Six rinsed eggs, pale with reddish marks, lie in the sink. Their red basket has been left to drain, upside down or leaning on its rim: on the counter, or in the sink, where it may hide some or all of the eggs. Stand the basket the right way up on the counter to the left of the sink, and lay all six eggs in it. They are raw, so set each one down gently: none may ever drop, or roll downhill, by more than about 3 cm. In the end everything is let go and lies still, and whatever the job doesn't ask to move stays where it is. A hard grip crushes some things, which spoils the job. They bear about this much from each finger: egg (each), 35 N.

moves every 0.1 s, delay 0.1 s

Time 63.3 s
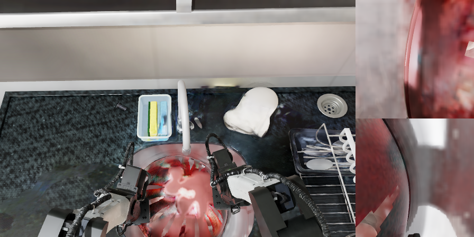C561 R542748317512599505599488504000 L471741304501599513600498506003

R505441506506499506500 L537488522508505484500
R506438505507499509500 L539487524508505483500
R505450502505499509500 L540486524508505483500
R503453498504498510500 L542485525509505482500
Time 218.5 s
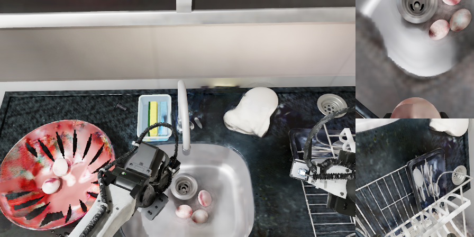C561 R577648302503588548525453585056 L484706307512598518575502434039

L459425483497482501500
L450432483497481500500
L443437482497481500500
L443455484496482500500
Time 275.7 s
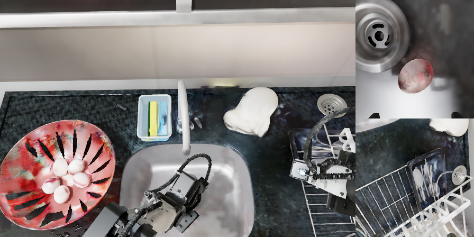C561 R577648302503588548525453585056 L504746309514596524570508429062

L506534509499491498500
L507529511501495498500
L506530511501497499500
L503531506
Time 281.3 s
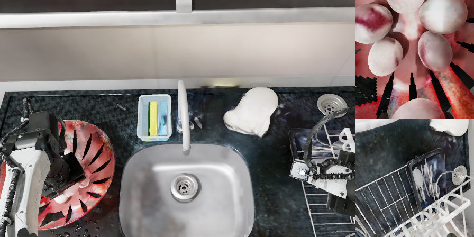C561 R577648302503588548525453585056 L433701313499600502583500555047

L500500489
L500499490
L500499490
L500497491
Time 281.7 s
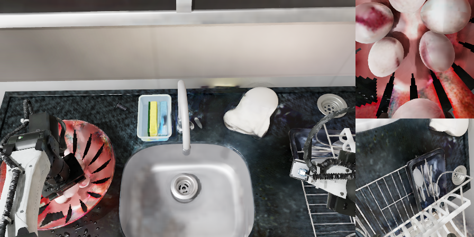C561 R577648302503588548525453585056 L433702313499600501583500556047

L501496493
L501495495
L501494496
L501494497
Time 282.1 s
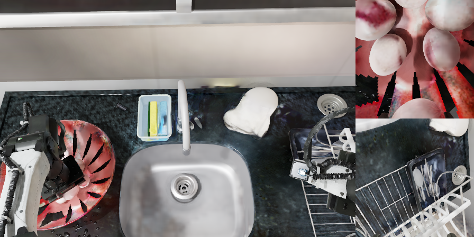C561 R577648302503588548525453585056 L433703312500600500582500557047

L501494497
L501496497
L501498497
L500500498
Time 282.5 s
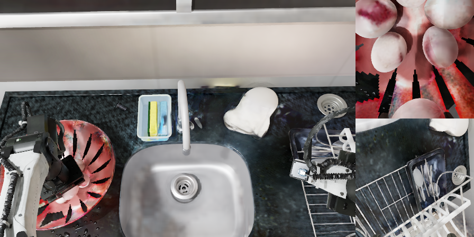C561 R577648302503588548525453585056 L433701311500600501582500557047

hold
hold
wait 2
L500513501
L500525501
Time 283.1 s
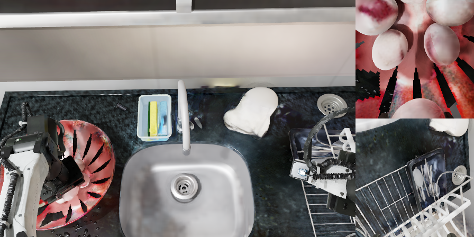C561 R577648302503588548525453585056 L433701311500600500582500557047

L500525502
L499526508
L497525513504500501500
L498527512504500501500
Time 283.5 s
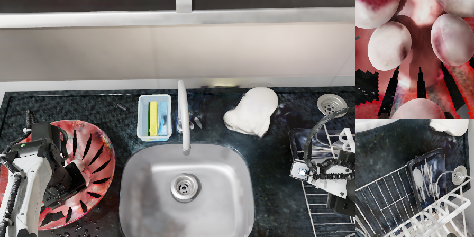C561 R577648302503588548525453585056 L434707308500600497582501557047

L498527511503500501500
L498526511
L498525511
L498523510
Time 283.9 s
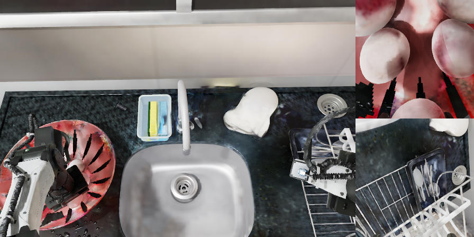C561 R577648302503588548525453585056 L434711308500600499582500557047

L498522509
L498522509
L499523508
L499521507
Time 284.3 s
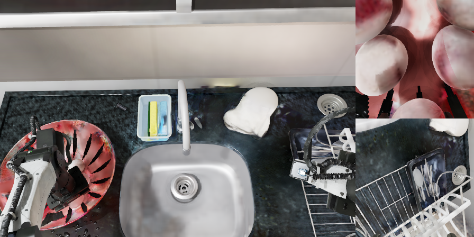C561 R577648302503588548525453585056 L434714309500600500582500557047

L499518507
L499515507
L499514507
L499514506
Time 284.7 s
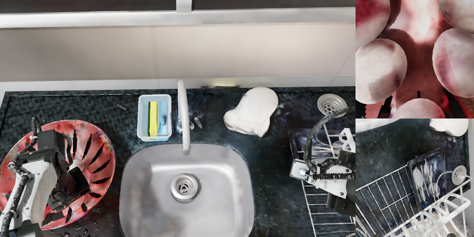C561 R577648302503588548525453585056 L434715309500600500582500557047

L499514506
L500512504
L500507503
L500504502
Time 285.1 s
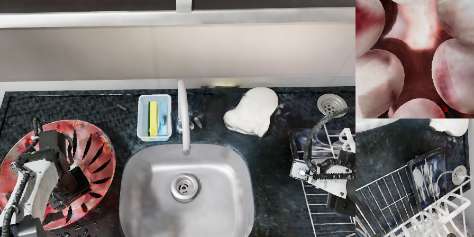C561 R577648302503588548525453585056 L433718310500600500582500557047

L501504499
L501504498
L501503497
L501503497
L501503497
L500503497498500500514
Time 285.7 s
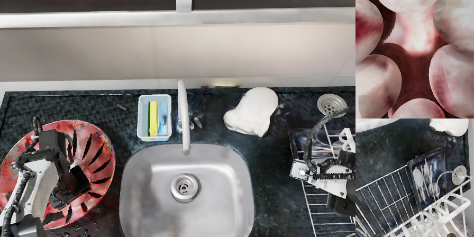C561 R577648302503588548525453585056 L433718311499600502582499557047

L500503497498499500510
L500502497499499500505
L500496501
L500495500
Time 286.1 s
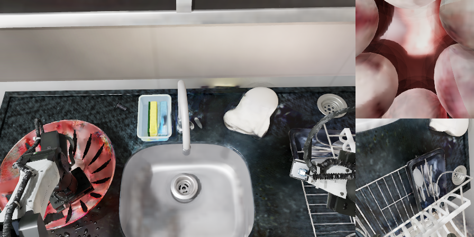C561 R577648302503588548525453585056 L433720311500600500582500557057

L500495500
L500495500
L500492500
L500489500
L500478500501500500504
L500467500
L499445501504500503500
L499424505508500506500
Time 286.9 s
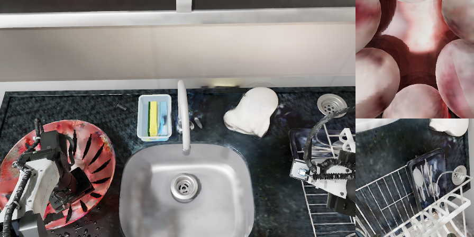C561 R577648302503588548525453585056 L434719310500600498582501557060

L499409507514500511511
L499427504511500511511
L500430501511500513506
L498430499511499515518
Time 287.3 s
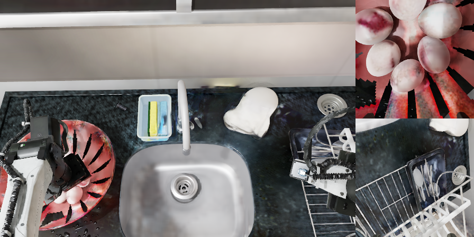C561 R577648302503588548525453585056 L434699314494599510582499557071

L497418502515498518518
L497429501514498515514
L496434499514498514506
L494442496511497514500
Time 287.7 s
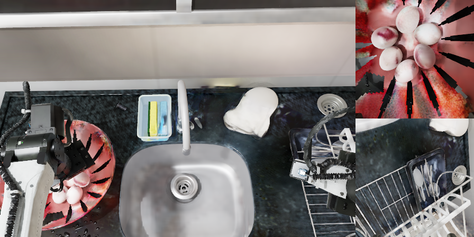C561 R577648302503588548525453585056 L435682316482596521582503557092

L495454496509498511500
L495462497508499508500
L495471495506499506500
L495474496506499505500
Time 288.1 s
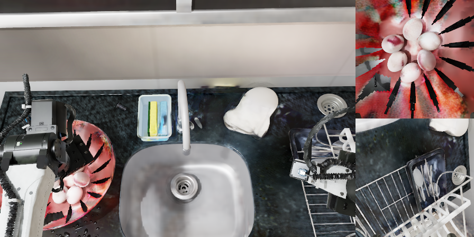C561 R577648302503588548525453585056 L434676316475594524581507558093

L496474497506499504500
L497474498506499504500
L498477498506499503500
L499485498504500503500
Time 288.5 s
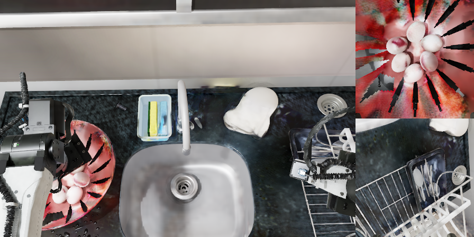C561 R577648302503588548525453585056 L433672316472592526580507559093

L499495498
hold
L500503502
L500503502
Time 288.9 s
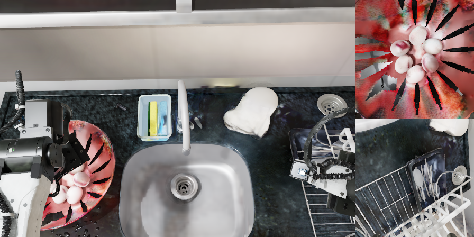C561 R577648302503588548525453585056 L433669315470591529580507560093

L500503502
L501503502
L501503502
L500503502
L500503501
L500502501
L500503501
L500503501
L500502501
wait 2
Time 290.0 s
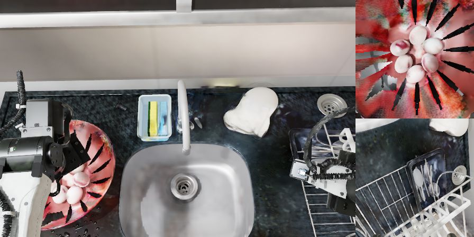C561 R577648302503588548525453585056 L433669315470591528580508559093

hold
hold
hold
hold
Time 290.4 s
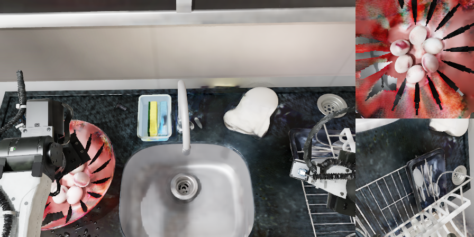C561 R577648302503588548525453585056 L433669315470591528580508559093

hold
hold
hold
hold
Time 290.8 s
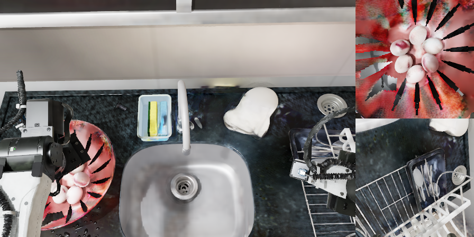C561 R577648302503588548525453585056 L433669315470591528580508559093

hold
hold
hold
hold
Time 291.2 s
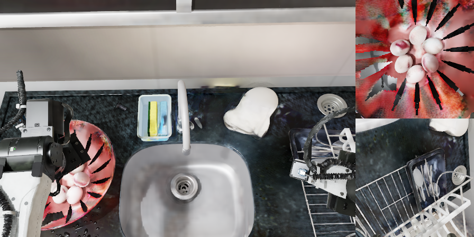C561 R577648302503588548525453585056 L433669315470591528580508559093

done
